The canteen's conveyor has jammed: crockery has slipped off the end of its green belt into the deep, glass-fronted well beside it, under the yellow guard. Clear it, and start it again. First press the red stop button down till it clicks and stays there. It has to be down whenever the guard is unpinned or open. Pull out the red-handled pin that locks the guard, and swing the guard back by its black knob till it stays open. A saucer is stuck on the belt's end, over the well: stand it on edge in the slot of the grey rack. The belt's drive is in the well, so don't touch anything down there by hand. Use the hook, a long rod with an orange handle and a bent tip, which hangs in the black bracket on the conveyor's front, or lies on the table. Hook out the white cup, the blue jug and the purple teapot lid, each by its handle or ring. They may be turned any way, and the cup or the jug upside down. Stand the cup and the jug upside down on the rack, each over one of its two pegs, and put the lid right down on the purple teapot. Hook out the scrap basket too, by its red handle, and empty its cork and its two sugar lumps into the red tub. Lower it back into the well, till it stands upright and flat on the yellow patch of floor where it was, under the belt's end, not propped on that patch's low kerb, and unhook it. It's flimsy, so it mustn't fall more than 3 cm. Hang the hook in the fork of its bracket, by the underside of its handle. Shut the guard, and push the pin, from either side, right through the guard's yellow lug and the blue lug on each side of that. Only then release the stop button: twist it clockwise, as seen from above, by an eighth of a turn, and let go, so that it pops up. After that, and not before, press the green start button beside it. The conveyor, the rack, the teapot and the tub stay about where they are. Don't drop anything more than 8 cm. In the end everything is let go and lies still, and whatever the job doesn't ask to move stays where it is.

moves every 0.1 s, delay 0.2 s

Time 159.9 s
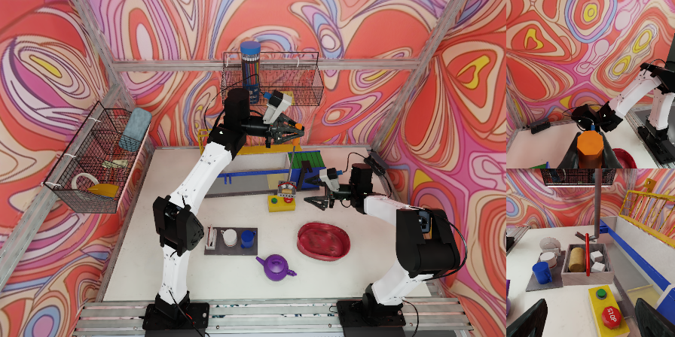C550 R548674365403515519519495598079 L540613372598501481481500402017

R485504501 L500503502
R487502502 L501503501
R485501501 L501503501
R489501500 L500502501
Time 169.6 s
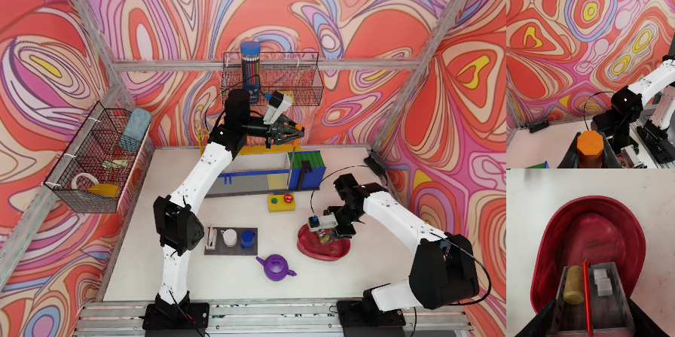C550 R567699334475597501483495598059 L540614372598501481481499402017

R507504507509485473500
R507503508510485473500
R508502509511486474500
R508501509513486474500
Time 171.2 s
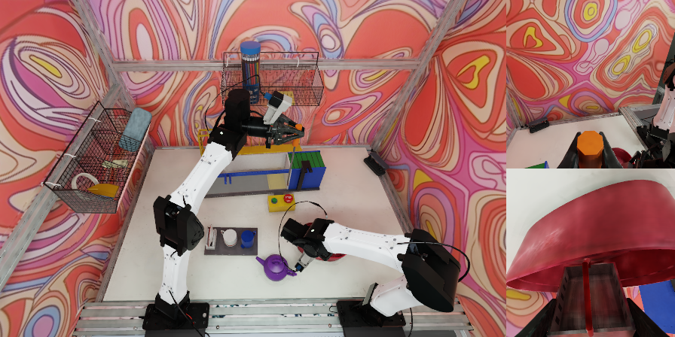C550 R566708329538579548424497565059 L540614372598501481481499402017

R505493510509499493500
R505494508508499493500
R504495507507499494500
R504495506506499494500
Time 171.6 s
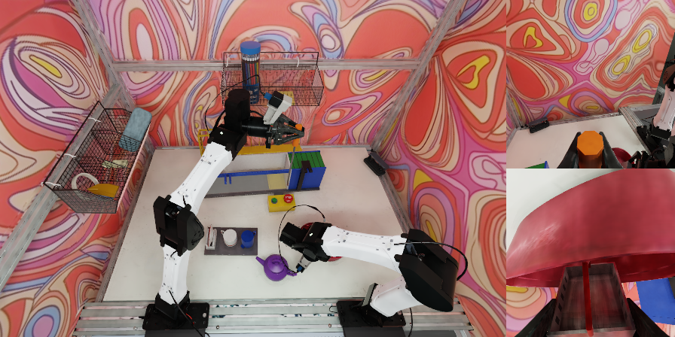C550 R566707331541574553423497564059 L540614372598501481481499402017

R504496504505499496500
R503497503503500497500
R502498502
hold
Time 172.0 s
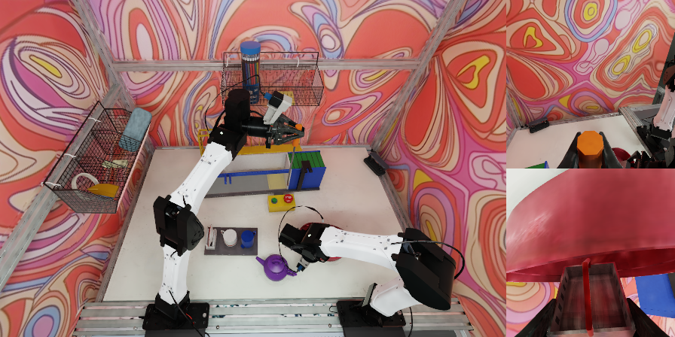C550 R567707332543571556422497563059 L540614372598501481481499402017

hold
hold
hold
R501498501495504506500
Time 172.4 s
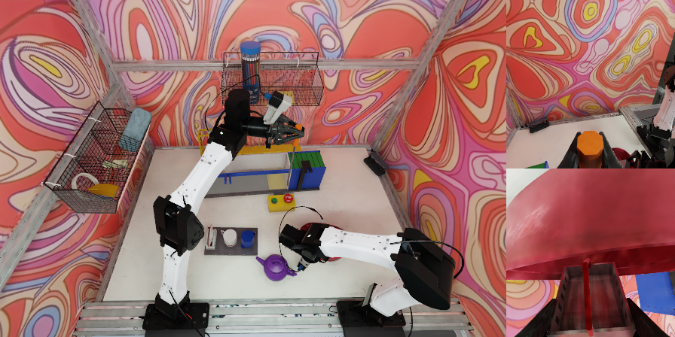C550 R568707332544569558422497563059 L540614372598501481481499402017

R503497503490509511500
R503495503486512516500
R502494502484513519500
R500494499483512521500
R499495497482511522500
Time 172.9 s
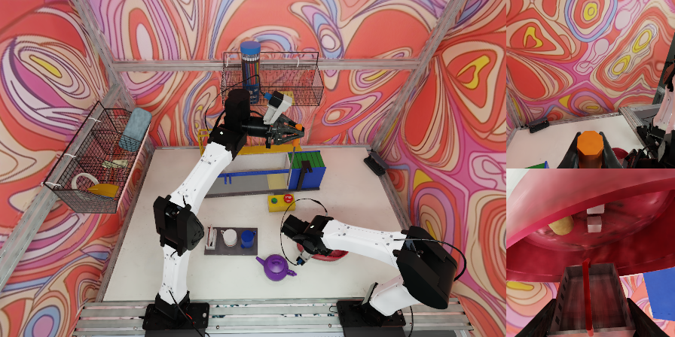C550 R569706334544576549429495571059 L540614372598501481481499402017

R498495496481511523500
R497494495482511523500
R496494495483511524500
R495494494484511525500
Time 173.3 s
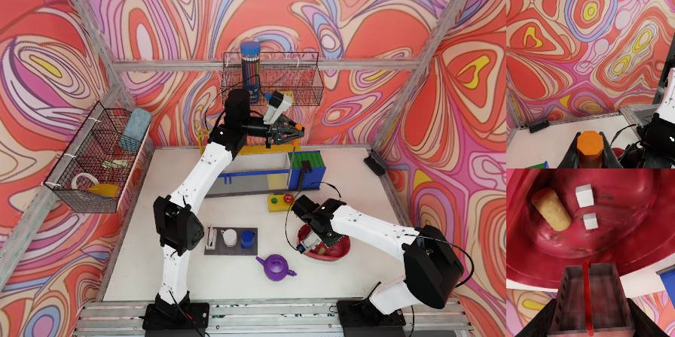C550 R570704336535589531443494582059 L540614372598501481481499402017

R494495493485512526500
R493495492487512527500
R491494493489513527500
R491493493491513528500
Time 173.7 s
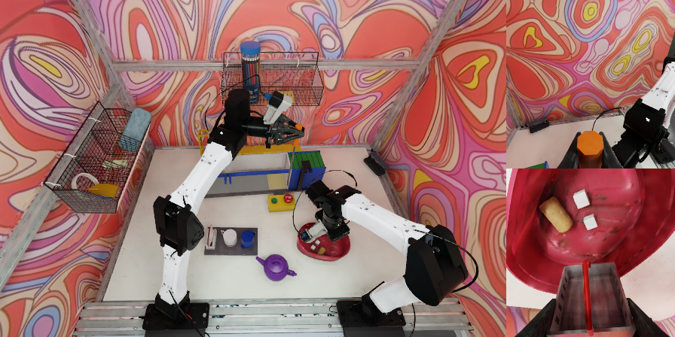C550 R572702336523596516455495589059 L540614372598501481481499402017

R490490494493513529500
R489489495494514530500
R488489494495514530500
R487490493495513531500
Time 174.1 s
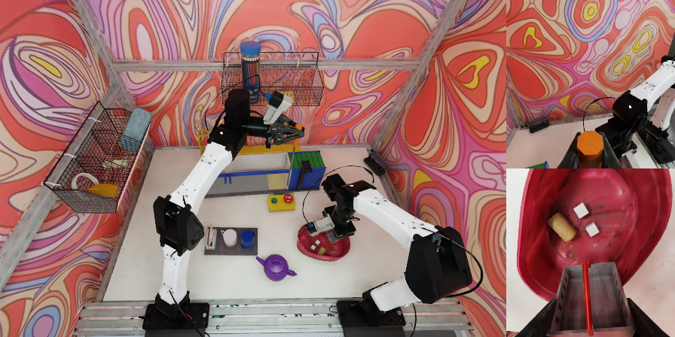C550 R573702336504600504472497596059 L540614372598501481481499402017

R486491491496513531500
R485491491498513532500
R484489493500513532500
R483488495502513533500
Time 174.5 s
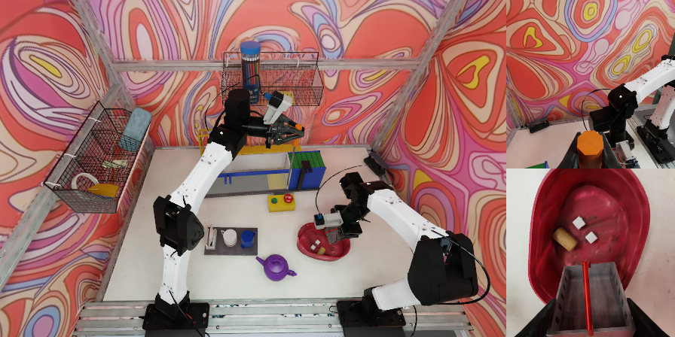C550 R574700335482598501490498599059 L540614372598501481481499402017

R482486498504514533500
R482485499505514533500
R474479505506511534500
R466474512506509535500
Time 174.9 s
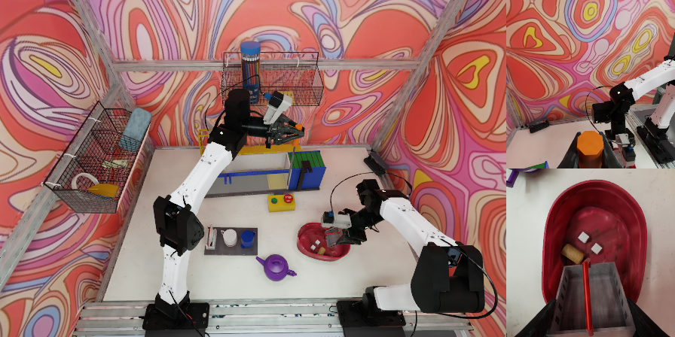C550 R574699332461592503506499600059 L540614372598501481481499402017

R456469518507505535500
R451467521507503534500
R454468520507501531500
R452468520506499531500
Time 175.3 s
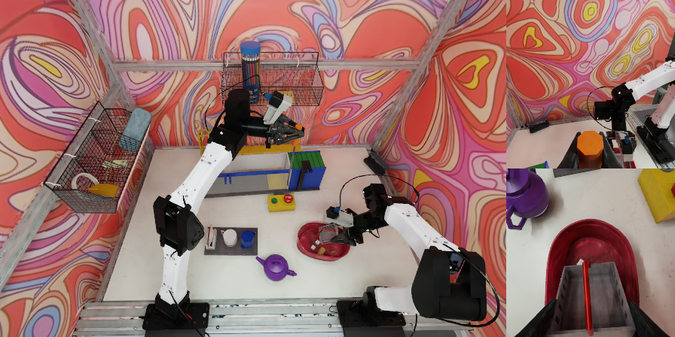C550 R568695334439578512518500598059 L540614372598501481481499402017

R453467521505499531500
R457469519504498529500
R457466519505498530500
R456465520505498531500
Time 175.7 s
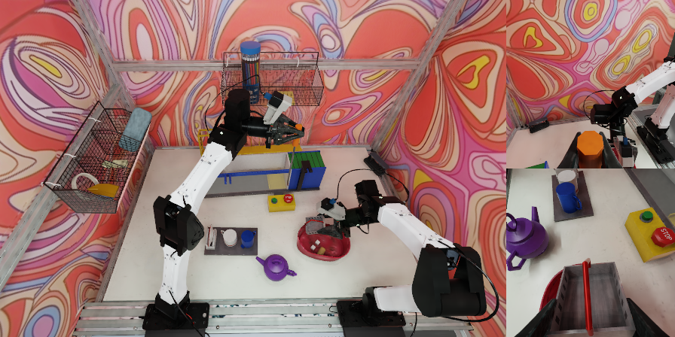C550 R557689340424563515519499598059 L540614372598501481481499402017

R459466517505497529500
R458463519506497529500
R459459520507496530500
R462460517508495528500
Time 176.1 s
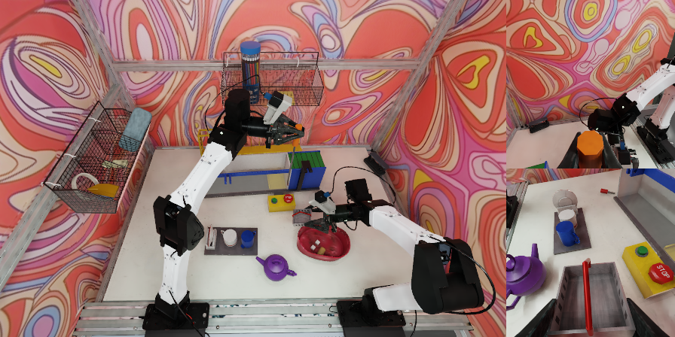C550 R547685345413547517521502598059 L540614372598501481481499402017

R470461519508495525500
R478462520509495520500
R483465518509494517500
R487469512509494514500
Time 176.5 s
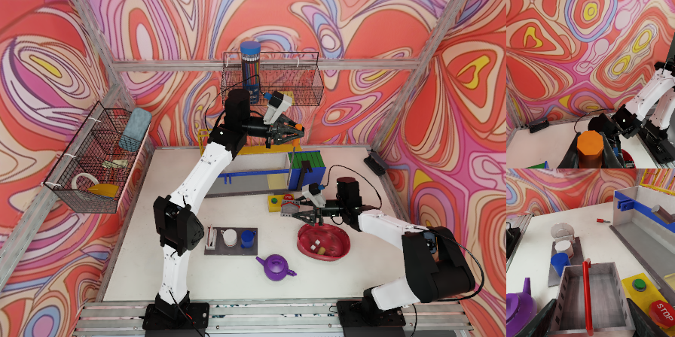C550 R538681352407529520522506597059 L540614372598501481481499402017

R491470510510493511500
R494471508510493509500
R496474507510493507500
R498478506509494506500
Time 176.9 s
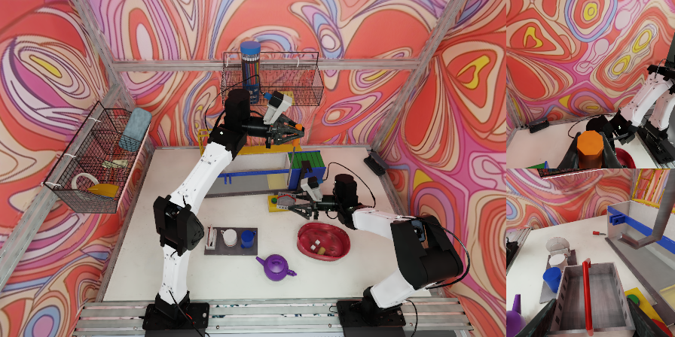C550 R535679357405522521523508597059 L540614372598501481481499402017

R499481505508494505500
R500482506508494504500
R500482505508494504500
R500483502507494504500
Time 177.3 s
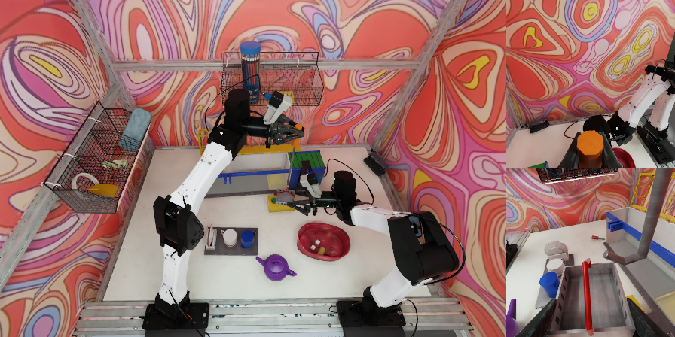C550 R534677360404519520522506597059 L540614372598501481481499402017

R501485499506494504500
R501486497506494504500
R501486498507495504500
R500485498507495504500
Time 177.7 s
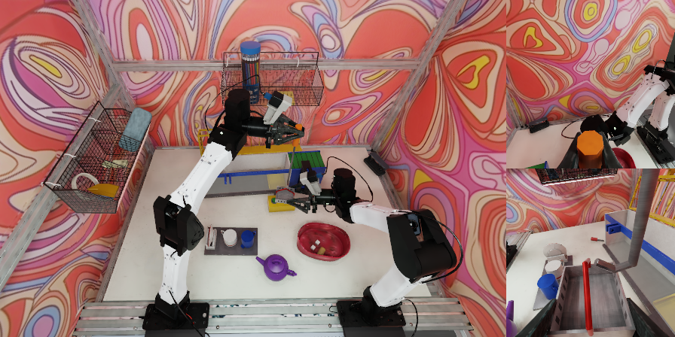C550 R534677361404519520521506598059 L540614372598501481481499402017

R500486499507495503500
R499489499505496502500
R500494499503498501500
hold
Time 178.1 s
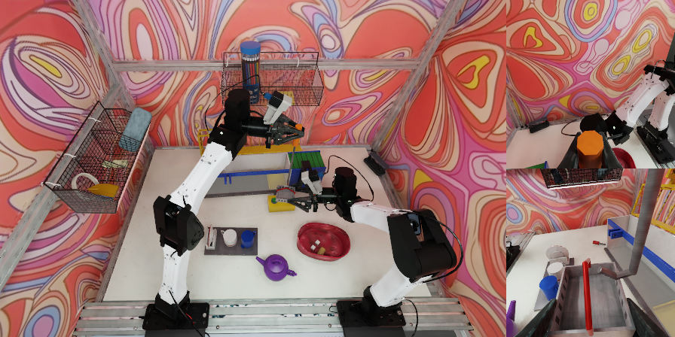C550 R535674361403516517518503598059 L540614372598501481481499402017

hold
R500502499
R501502499
R501502499
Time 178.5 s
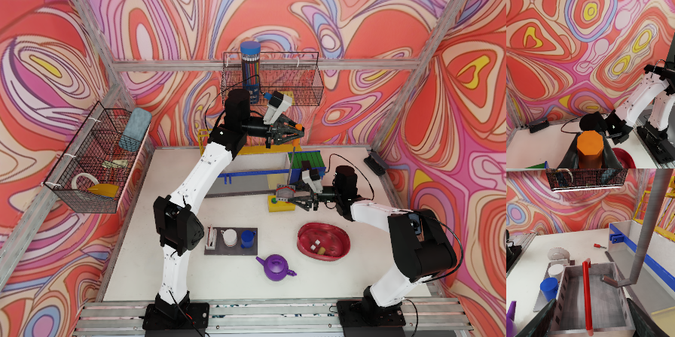C550 R535673361402514516516500599059 L540614372598501481481499402017

R500502499
R501502499
R501502499
R500502499
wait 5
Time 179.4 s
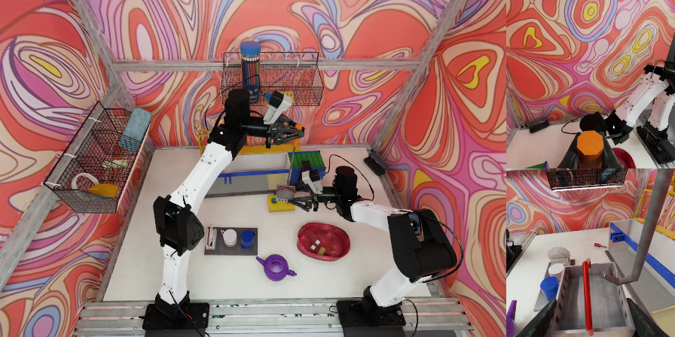C550 R535673361402515516516501599059 L540614372598501481481499402017

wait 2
R501498504
R501496508498500499500
R502495512497501499500
R502493516497501498500
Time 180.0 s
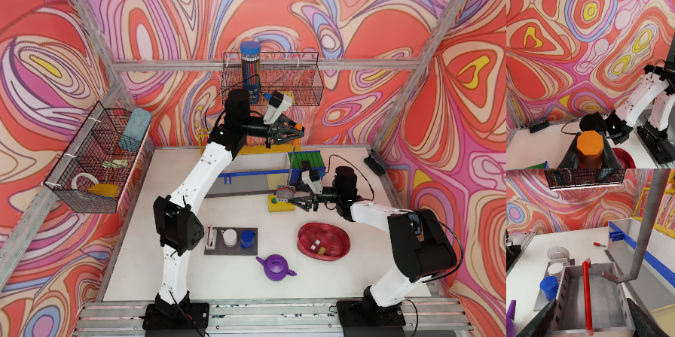C550 R535674361403515516517502599059 L540614372598501481481499402017

R502496515
R502501513
R502506512
R502508512
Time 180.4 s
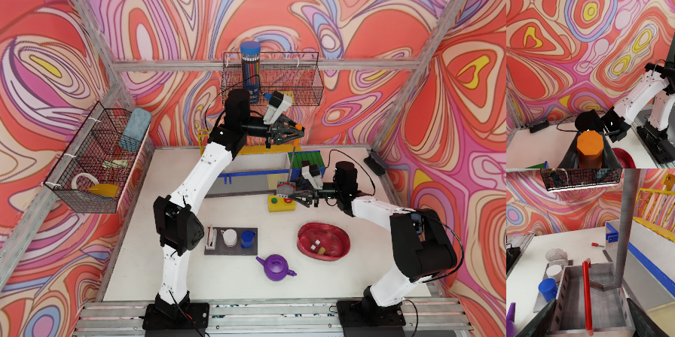C550 R535671364403517517518503598059 L540614372598501481481499402017

R501508511
R500507509
R500507507
R500507507
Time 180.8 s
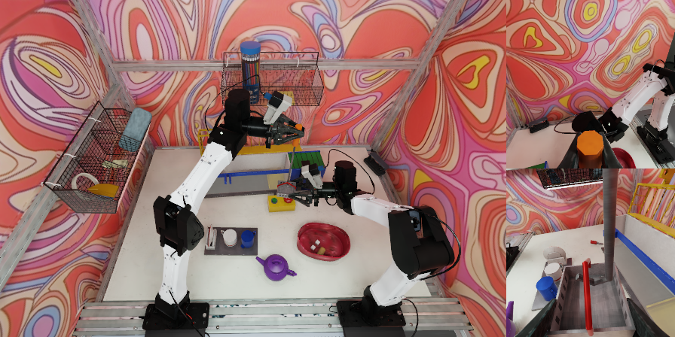C550 R536673365403518517518505598059 L540614372598501481481499402017

R500505507
R500504506
R500503506
R500503505
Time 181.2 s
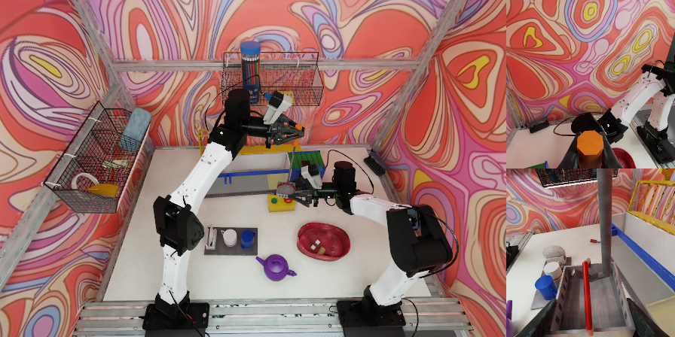C550 R535674366403518517518506598059 L540614372598501481481499402017

R500503505
R500503505
R500503505
R500500503
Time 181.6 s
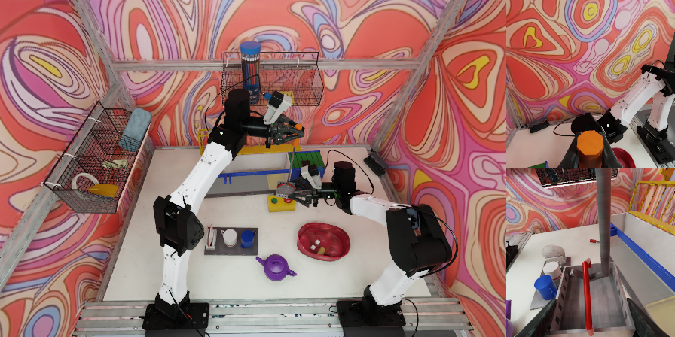C550 R535675366403518517518506598059 L540614372598501481481499402017

R500499502
hold
hold
hold
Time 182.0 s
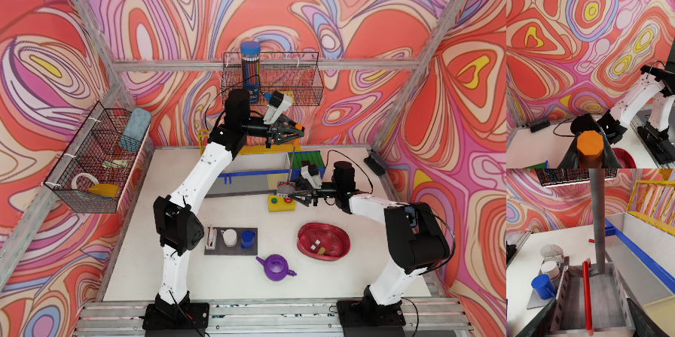C550 R536675367403518517518505598059 L540614372598501482482499402017

hold
hold
R500500499500500500521
R500500499500500500521
R500500499500500500513
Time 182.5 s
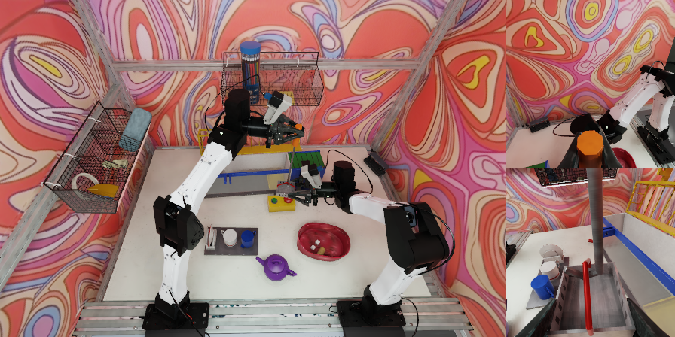C550 R536675367403518517518504598063 L540614372598501482482499402017

hold
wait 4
R512498498
R524496496
R534495495499502500500
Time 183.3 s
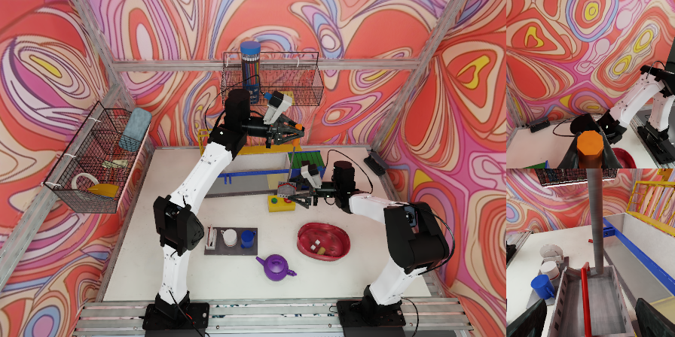C550 R536675367403518517518504598080 L540614372598501482482499402017

R535493492499503499500
R520497492499507497500 L491498512501495497490
R505504494497512495500 L482496525501490494490
R497510496496512495500 L481497526501490494490
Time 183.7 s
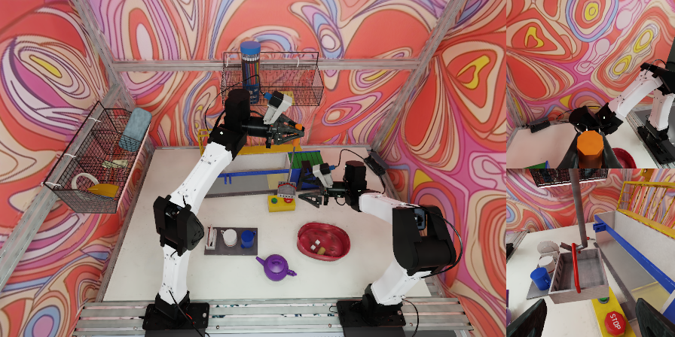C550 R546674368404518522523504597080 L540614372598501482482500402017

R495513503496517494500 L474492531502486492490
R495512509497521494500 L472484531504484490490
R496508508498519495500 L479485524504487491490
R497506511499521494500 L475482525504486490490
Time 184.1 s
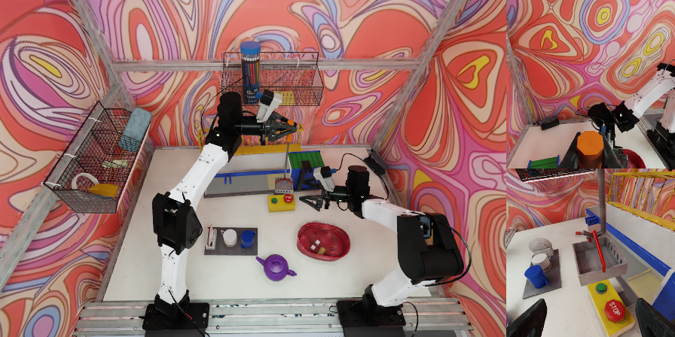C550 R547677367407523530532506595080 L536616379599497488488499401017

R498506513499523494500 L471481526505485489490
R499506510499520495500 L476487523503487491490
R500508510499522494500 L469489524502486491490
R502509512499524494500 L466489524502486491490
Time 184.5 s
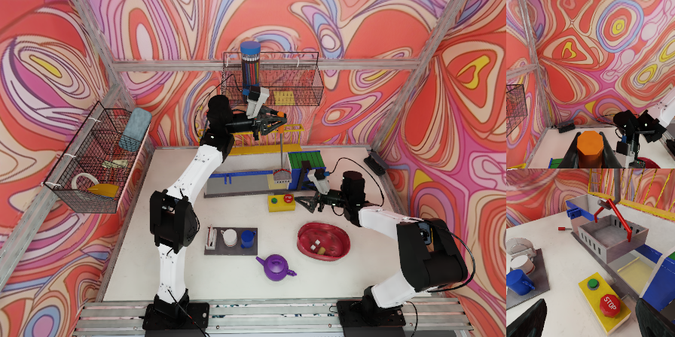C550 R544680369415529544548506588080 L529614387599490499500503400017

R501506510499520495500 L471492520501488492490
R502507511499523495500 L473490526501488492490
R503507513499526494500 L476490531502488492490
R502510511499529493500 L484496540502489492490
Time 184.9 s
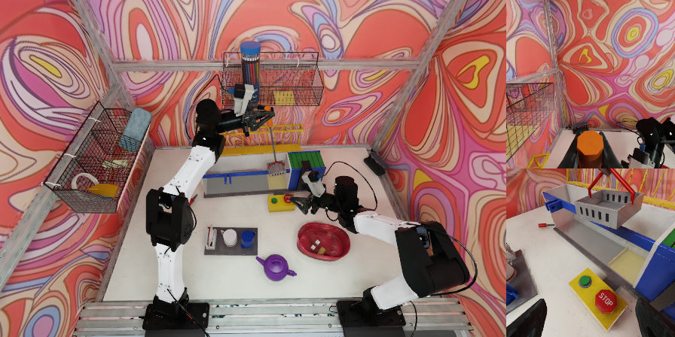C550 R542685371427537558564505577080 L520613395598483511512504401017

R503510512499531492500 L490504549501489493490
R507511514499532492500 L502520541498494497490
R509512515498533492500 L510533528497499501490
R511510513499526494500 L514537516498502504490
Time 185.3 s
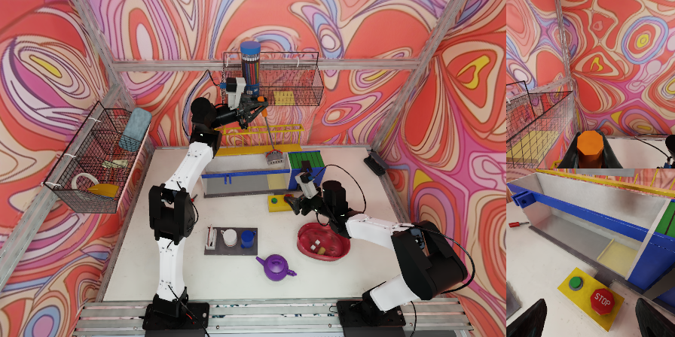C550 R538688373444543570578501562080 L516610403596476516518509402017

R512506511499519496500 L517536509500504506490
R512500508501513498500 L519537505501506507490
R507497506501508500500 L520539503501507508490
R503497504501505500500 L521542503501506509490
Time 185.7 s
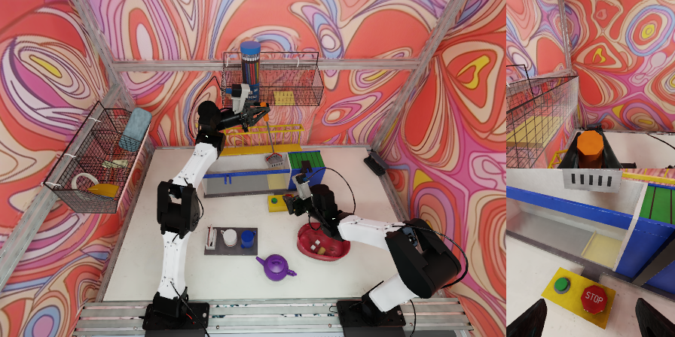C550 R539692376461548579589496546080 L519620408597480514516507401017

R501497503501504500500 L521544504500505509490
R500497503501503500500 L522544504500503509490
R499498502 L523544504500502509490
L522542504501500509490
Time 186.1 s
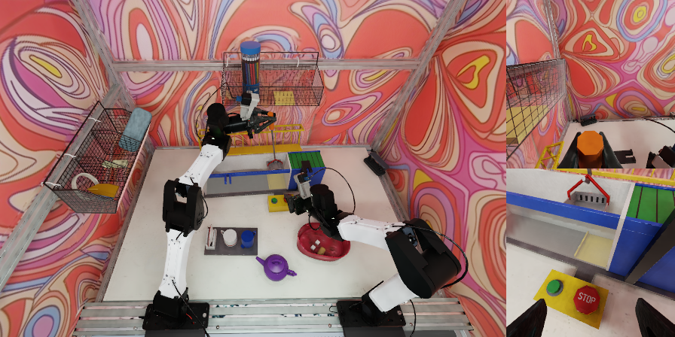C550 R540692377465548581591496541080 L525629407599487506508510401017

L519540504500499508490
L516537505500498507490
L510530507499497505490
L508530508498497505490
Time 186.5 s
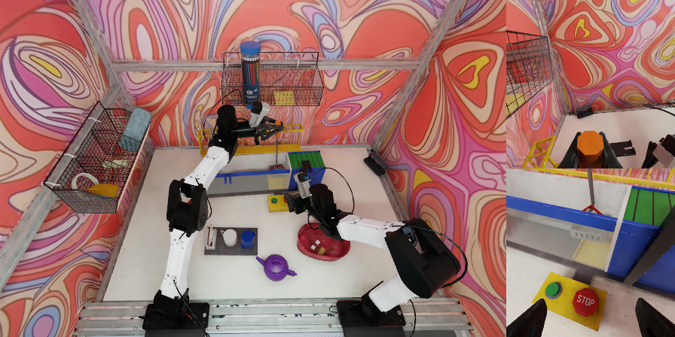C550 R540691378467547582592496540080 L531637406600494503504513401017

L508531509498497505490
L508531508497497505490
L509530507497497504490
L509529507497497504490
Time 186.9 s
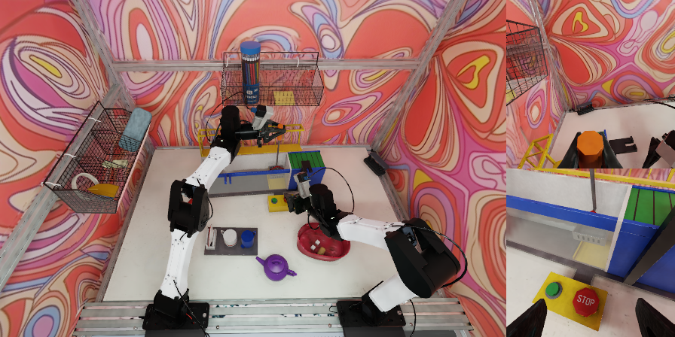C550 R540691378467548581592496540080 L533640406600497503504515401017

L508529507497497504490
L508530507497497504490
L507529507496498504490
L505528507496498504490
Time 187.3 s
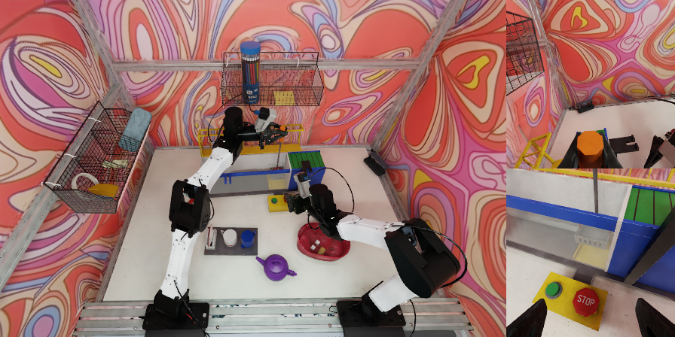C550 R540691378467548581592496540080 L535642405600499504504516401017

L504526507496498503490
L503522507497498503490
L502520506497498502490
L502520506497498502490
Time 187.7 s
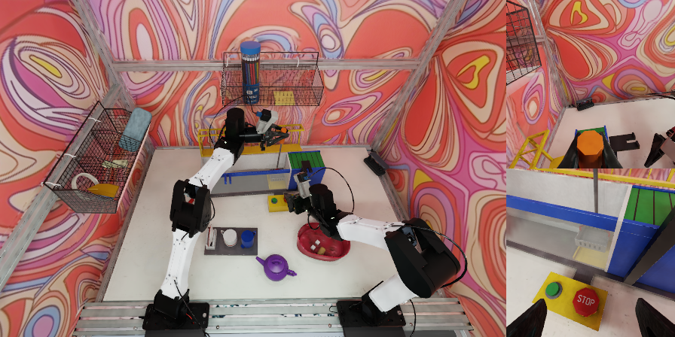C550 R540691378467548581592496540080 L536645406600500504504515401017

L502518505497499502490
L502514504497499502490
L501507502
hold
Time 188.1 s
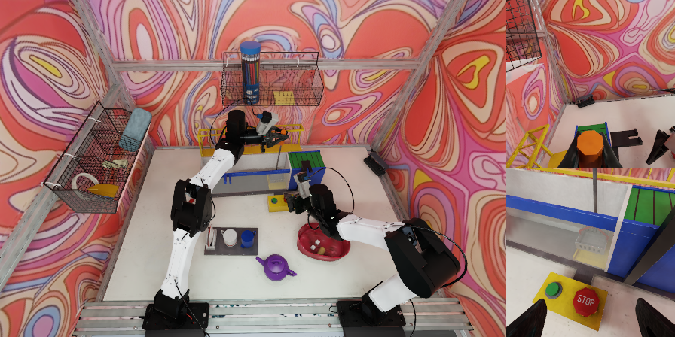C550 R540691378467548581592496540080 L536648407600502506505514401017

L500496498
L500495498
L500495498
L500495498
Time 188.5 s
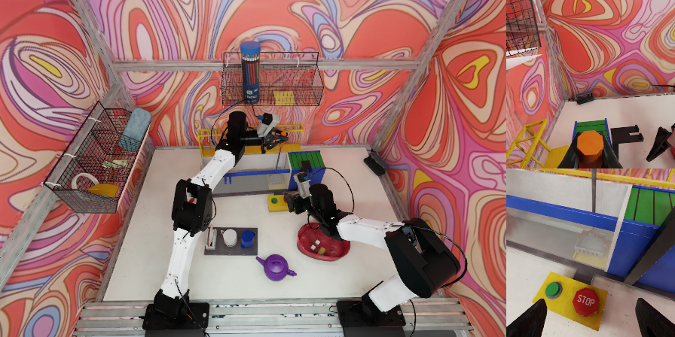C550 R540691378467548581592496540080 L536651407600503506506512401017

L500495498
L499496498
L499496499
L499496499
L499496499
L502499497501502499490
L504501496501504498490
L504501496501504498490
L503502497501503498490
L502504499
L501506500
L501507500
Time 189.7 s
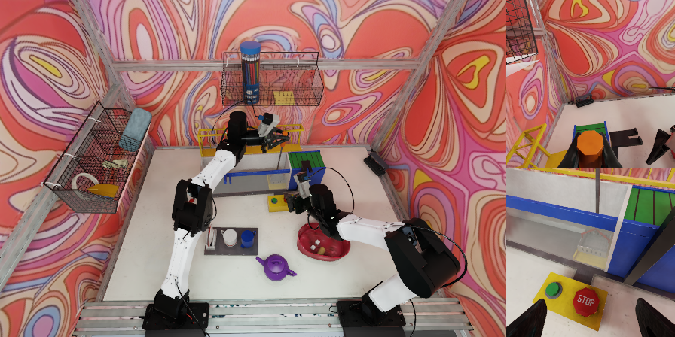C550 R540691378467548581592496540080 L537650407600502505505514401017

L501508500
L501511501
L501513501
L501516502
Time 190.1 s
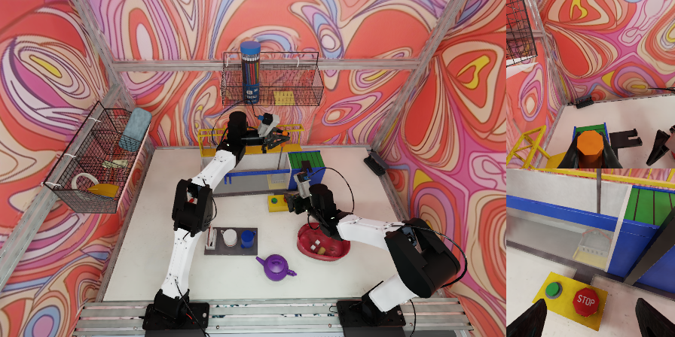C550 R540691378467548581592496540080 L537649406600501504504515401017

L501517502
L501516502
L501515502
L501512502
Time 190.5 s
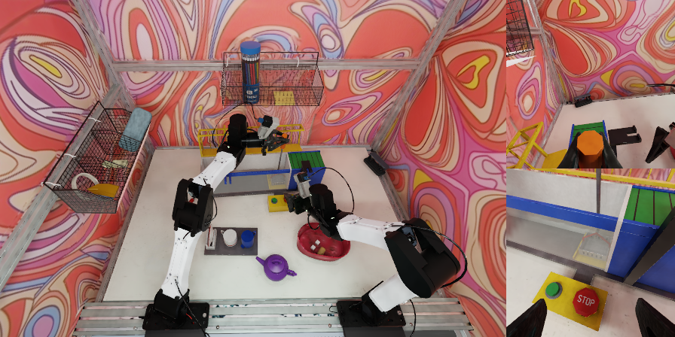C550 R540691378467548581592496540080 L537652406600501504503514401017

L501512502
L501512502
L500511502
L501510502
